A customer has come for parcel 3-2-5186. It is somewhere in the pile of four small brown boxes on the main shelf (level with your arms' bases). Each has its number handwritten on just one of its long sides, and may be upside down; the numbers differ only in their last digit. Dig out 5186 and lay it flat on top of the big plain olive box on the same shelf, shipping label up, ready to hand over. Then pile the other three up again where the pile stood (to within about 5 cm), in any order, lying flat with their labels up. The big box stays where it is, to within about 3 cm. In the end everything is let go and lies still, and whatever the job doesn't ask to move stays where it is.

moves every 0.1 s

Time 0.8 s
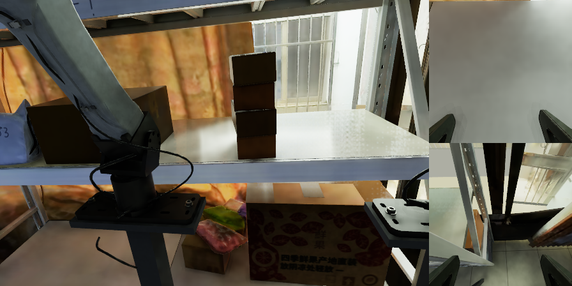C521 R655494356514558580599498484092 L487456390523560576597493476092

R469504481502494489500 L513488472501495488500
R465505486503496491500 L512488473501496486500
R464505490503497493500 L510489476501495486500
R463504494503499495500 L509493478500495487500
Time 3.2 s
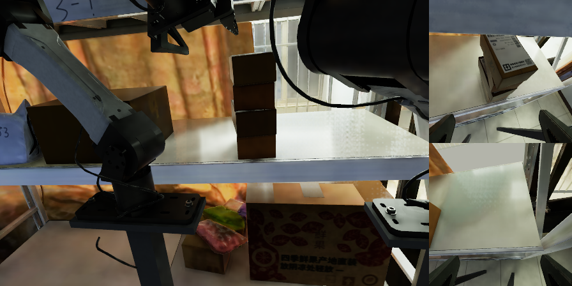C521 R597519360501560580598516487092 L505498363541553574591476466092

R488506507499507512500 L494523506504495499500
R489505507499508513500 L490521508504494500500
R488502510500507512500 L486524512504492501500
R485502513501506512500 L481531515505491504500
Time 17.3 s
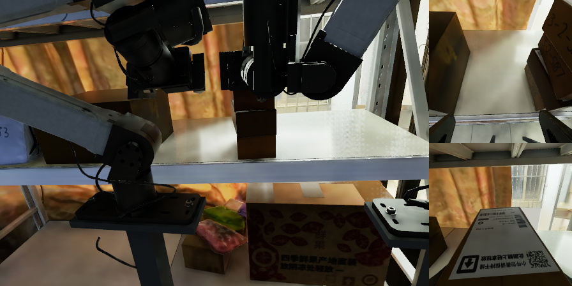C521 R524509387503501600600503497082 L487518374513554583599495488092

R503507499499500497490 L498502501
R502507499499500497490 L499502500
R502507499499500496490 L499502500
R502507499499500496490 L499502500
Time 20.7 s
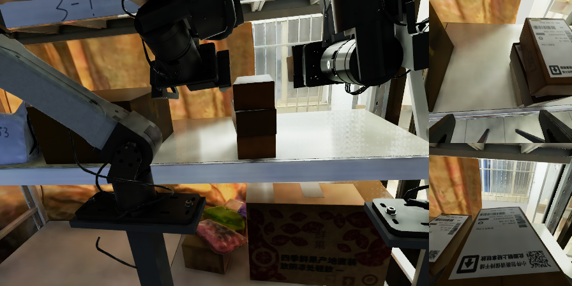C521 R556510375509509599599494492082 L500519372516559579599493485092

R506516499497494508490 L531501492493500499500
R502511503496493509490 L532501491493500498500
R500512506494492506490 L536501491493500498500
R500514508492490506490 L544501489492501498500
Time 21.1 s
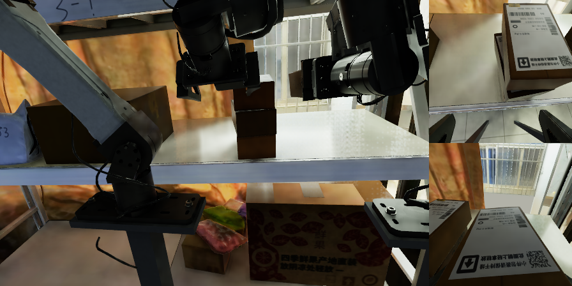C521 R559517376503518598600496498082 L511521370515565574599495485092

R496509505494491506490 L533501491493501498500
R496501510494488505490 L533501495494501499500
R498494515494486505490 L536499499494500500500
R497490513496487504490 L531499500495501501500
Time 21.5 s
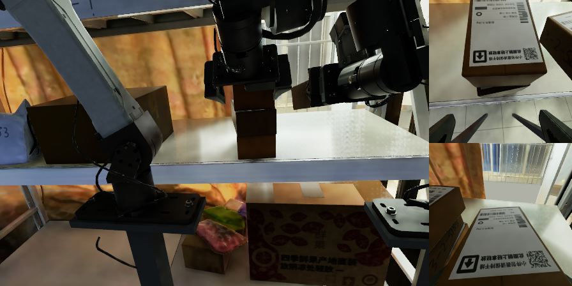C521 R563523380498529596600498503082 L523523368514570570599496484092

R493487512496484503490 L515503507497500503500
R495485513496484502490 L505503511499500503500
R499483515497486502490 L502504513499500504500
R496480512500488502490 L501502509500500503500
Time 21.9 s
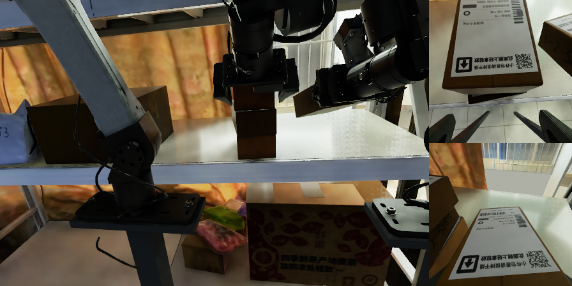C521 R566526383492538592600500509082 L525525370512572569599498485092

R495479509502490501490 L500501505
R496477507504493501490 L501500502
R499475508505496500490 L501500502
R501475508505498500490 L500500502
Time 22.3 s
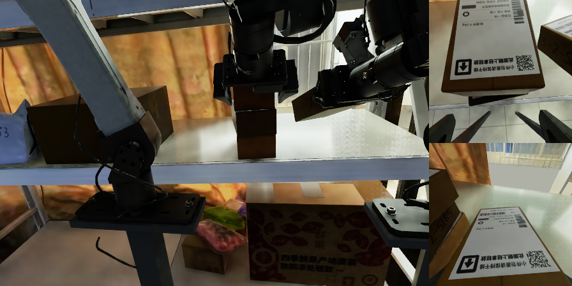C521 R567528385486543589599502515082 L524525371511572569599500485092

R504475509505499500490 L501500502
R505474509506499500490 L500500502
R503474508506499499490 L501500502
R499473507507498499490 L501500502
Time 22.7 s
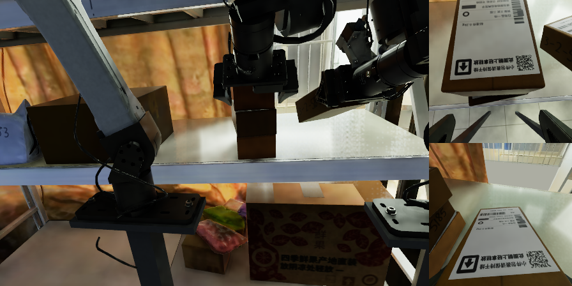C521 R569528386487545589599502514082 L524525371511572569599500485092

R498473507507498500490 L500500502
R498473507508499500490 L501500502
R499473507508499500490 L501500502
R499473507508500500490 L500500502
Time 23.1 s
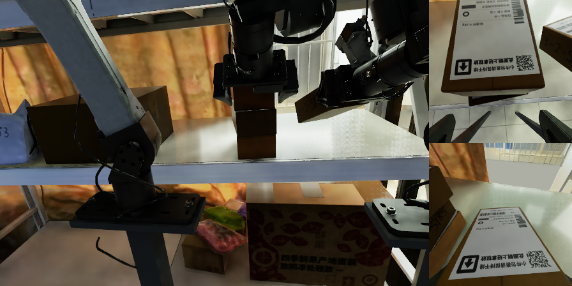C521 R569528386486545588599502515082 L524525371511572569599500485092

R499473506508500500490 L500500502
R499473506508500500490 L500500502
R499473507508500500490 L500500502
R499473507508500500490 L501500502
R499473507508500500490
R499473507508500500490
R499473507508500500490
R499473506508500500490
R499472506508500500490
R499473507508500500490
R499473507508500500490
R499473507508500500490
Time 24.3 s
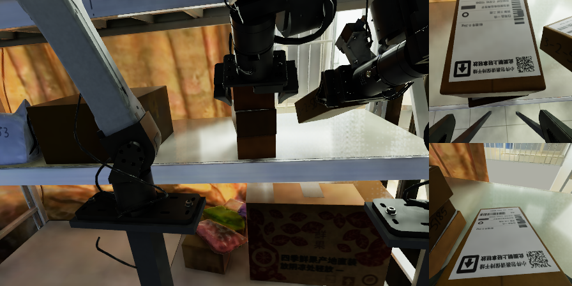C521 R569528386486545588599502515082 L525525371510572569599500485092

R499473506508500500490
R499472506508500500490
R499473507508500500490
R499473507508500500490
R499473507508500500490
R499472507508500500490
R499472506508500500490
R499472507508500500490
R499473507508500500490 L500498503
R499473507508500500490 L500497506
R499472506508500500490 L500496507500501499500
R499472506508500500490 L500496505
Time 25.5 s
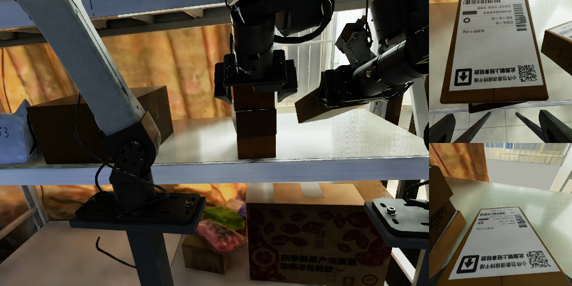C521 R569528386486545588599502515082 L525525374510572569599500486092

R499473507508500500490 L499496505
R499473507508500500490 L499496506501501499500
R499473507508500500490 L499496507502500499500
R499472506508500500490 L499497507503500499500
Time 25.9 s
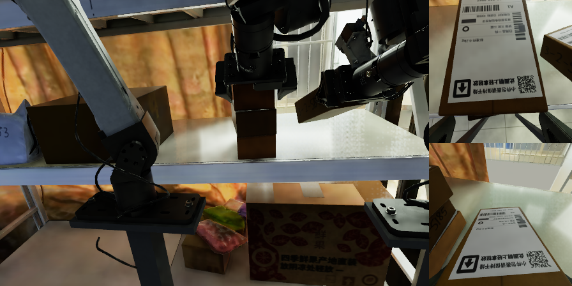C521 R569528386486545588599502515082 L525524376511571570599499486092

R499472506508500500490 L498497508504500500500
R499473507508500500490 L496497507504500501500
R499473507508500500490 L495498508504500501500
R499473507508500500490 L495499509504500501500
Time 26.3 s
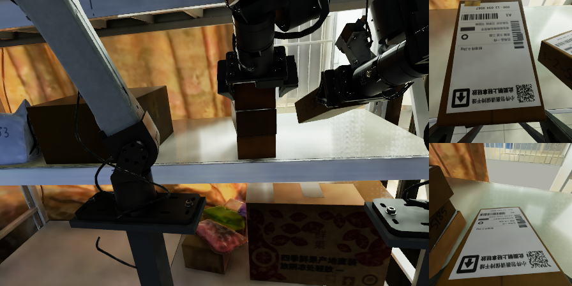C521 R569528386486545588599502515082 L527524378512570571599497486092

R499473506508500500490 L495500510504500501500
R499473506508500500490 L494501510504500502500
R499473507508500500490 L493501509504500503500
R499473507508500500490 L493501508504500503500
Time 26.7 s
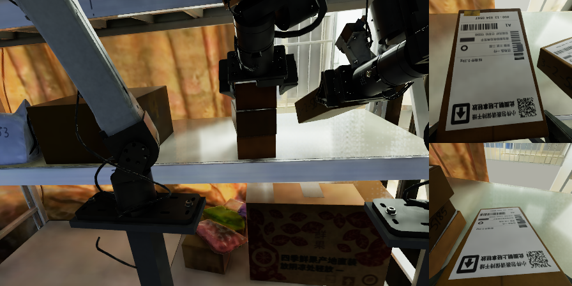C521 R569528386486545588599502515082 L527523381513568572599497486092

R499473507508500500490 L493502509504500503500
R499472507508500500490 L493503509504500503500
R499473506508500500490 L493503509504500504500
R499472507508500500490 L492503508504500504500
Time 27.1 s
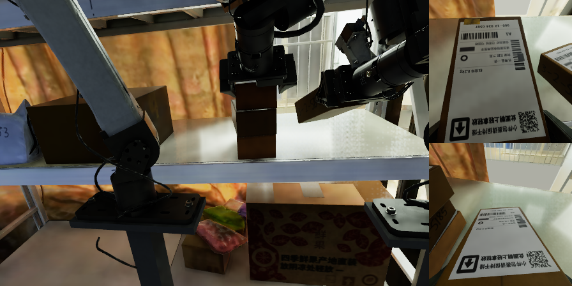C521 R569528386486545588599502515082 L528523384513566574599497486092

R499473507508500500490 L492504508504500504500
R499473507508500500490 L492505509503500504500
R499472506508500500490 L493505509503500504500
R499472506508500500490 L493505509503500504500
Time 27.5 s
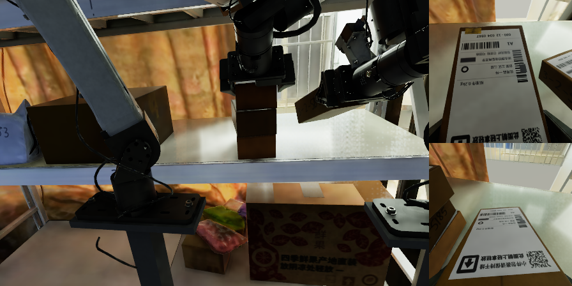C521 R569528386486545588599502515082 L528523387513564575599497486092

R499473507508500500490 L493506506503500505500
R499473507508500500490 L492507503502500505460
R499473507508500500490 L492507502501500504460
R499472506508500500490 L493507501501499504460
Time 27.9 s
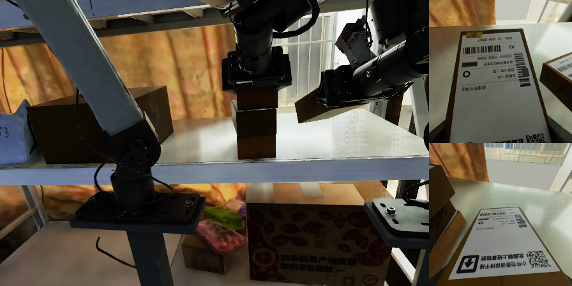C521 R569528386486545588599502515082 L528523388513563576599498485083

R499472506508500500490 L493507500501499504460
R499473507508500500490 L493506500501499503460
R499473507508500500490 L493506500501499503490
R499473507508500500490 L493506500501499503490
R499472506508500500490 L493506500501499503490
R499473506508500500490 L493506500501499503490
R499473507508500500490 L493506499501499503490
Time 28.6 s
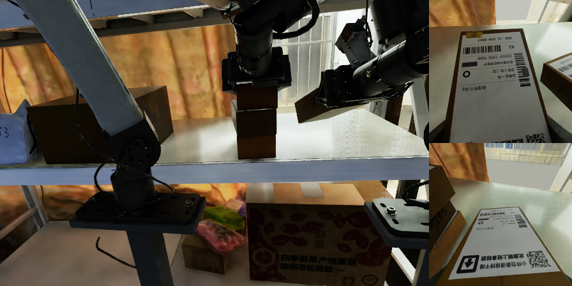C521 R569528386486545588599502515082 L528523388513563576599498485083

R499473507508500500490 L493505499500499503490
R499473507508500500490 L494505499
R499473506508500500490 L495505499
R499473506508500500490 L495505499
R499473507508500500490 L495505499
R499473507508500500490 L495505499
R499473507508500500490 L495505499
R499472506508500500490 L495505499
R499472506508500500490 L495504499
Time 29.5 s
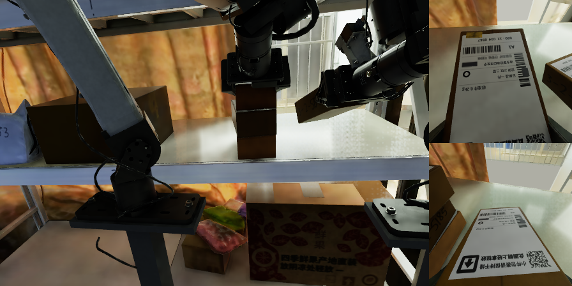C521 R569528386486545588599502515082 L527523388512563577599499486083

R499473507508500500490 L496504499
R499473507508500500490 L497503499
R499473507508500500490 L498503499
R499473506508500500490 L500500500500500500490
R499473506508500500490
R499473507508500500490
R499473507508500500490
R499473507508500500490 L500483501501500498490
R499472506508500500490 L502466502503499496490
R499472506508500500490 L497466503503499494490
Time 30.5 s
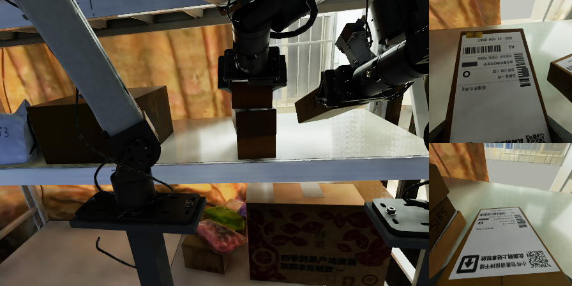C521 R569528386486545588599502515082 L525522388508564577599503486083

R499473507508500500490 L495469504503499490490
R499473507508500500490 L484469508504498483490
R499473507508500500490 L474471509504499479490
R499473506508500500490 L478478506503500483490
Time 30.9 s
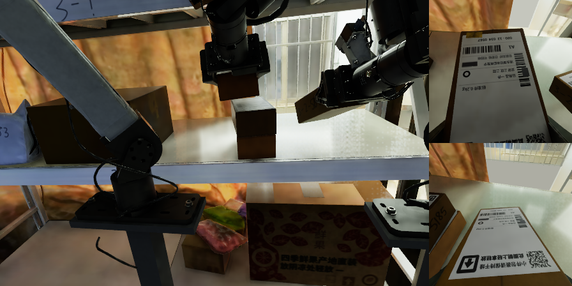C521 R569528386486545588599502515082 L516515391513560579599490492083

R499472506508500500490 L479485503502501487490
R499473507508500500490 L477493503501502489490
R499473507508500500490 L471495503501501488490
R499473507508500500490 L471495502504502490490
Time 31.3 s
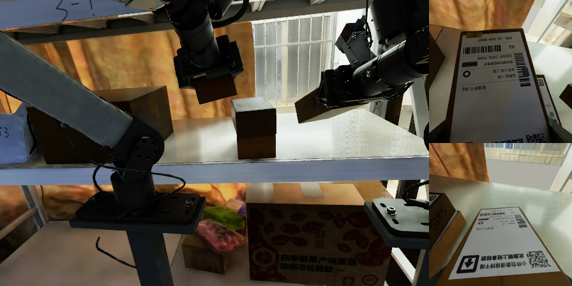C521 R569528386486545588599502515082 L503516392514558580598481497083

R499473506508500500490 L473498500505503493490
R499472506508500500490 L482498499505504495490
R499473507508500500490 L492502505506506498490
R499473507508500500490 L498506511508507500490
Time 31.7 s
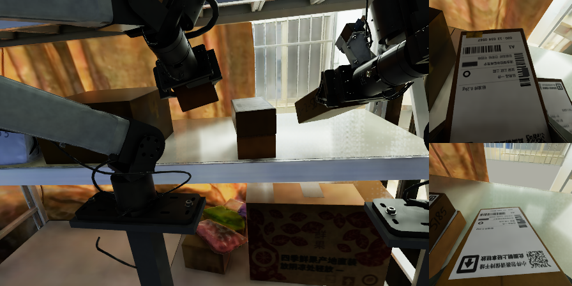C521 R569528386486545588599502515082 L494520393513554583597477499083

R499473507508500500490 L499516518506508505490
R499473506508500500490 L500519522504509508490
R499472506508500500490 L503520525503510509490
R499473507508500500490 L504524523500509510490
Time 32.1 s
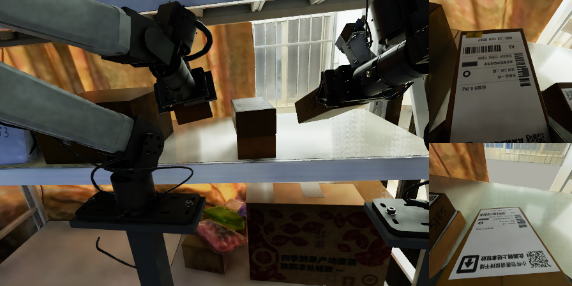C521 R569528386486545588599502515082 L490530401509553585599486498083

R499473507508500500490 L504526522499508510490
R499473507508500500490 L504521520499507509490
R499472506508500500490 L511519515500505506490
R499472506508500500490 L518517511500504503490
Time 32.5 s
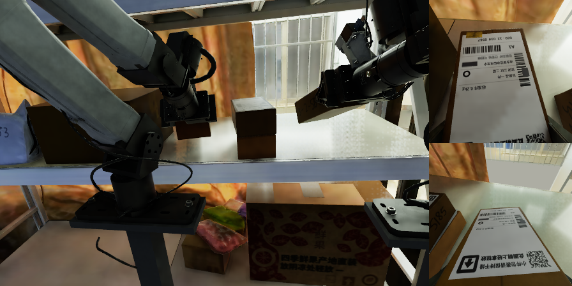C521 R569528386486545588599502515082 L490543406505559581600497496083

R499473507508500500490 L515514506500503501490
R499473507508500500490 L508512501499502501490
R499473507508500500490 L503510499499502500490
R499473506508500500490 L504510500499503500490
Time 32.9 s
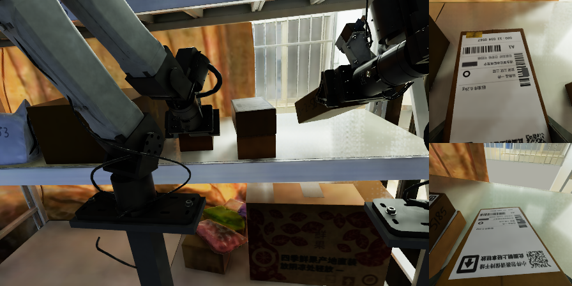C521 R569528386486545588599502515082 L490550405504563578600501495083

R499473506508500500490 L505505501499503499490
R499473507508500500490 L506503500499503499490
R499473507508500500490 L506502499499503499514
R499473507508500500490 L506502499499503499510
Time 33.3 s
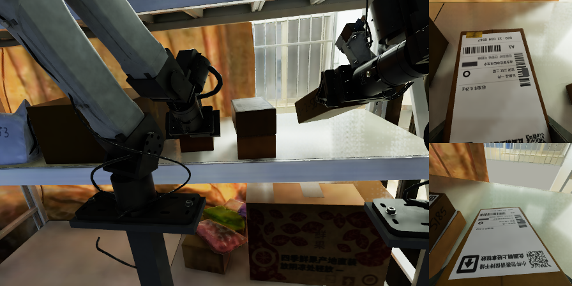C521 R569528386486545588599502515082 L490552404504563577600501495087

R499472506508500500490 L506502499499503499508
R499472506508500500490 L507496503501503498500
R499473507508500500490 L508494504502503498500
R499473507508500500490 L508494504502503498500
R499473507508500500490 L508482504501503498500
